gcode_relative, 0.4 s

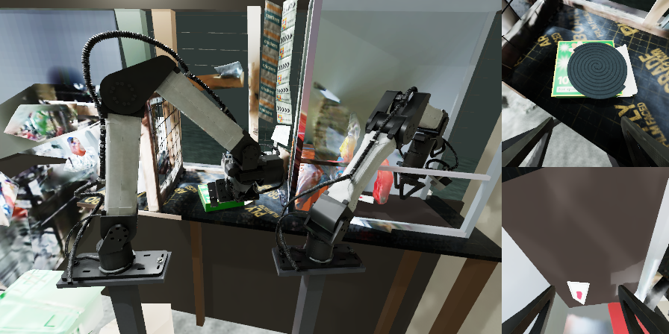R 219 -606 67, 3 9 -100, -89 46 2, 84. L 195 -18 61, 67 18 -72, 26 -97 1, 93. Camera -415 -2 407, 92 -12 -37, -11 -99 5

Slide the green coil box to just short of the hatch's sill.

T1 G91 G1 X0.0 Y0.0 Z0.0 A0.0 B0.0 C0.0 S84.0
T2 G91 G1 X-0.1 Y-0.6 Z0.2 A-0.2 B0.1 C-0.2 S93.9
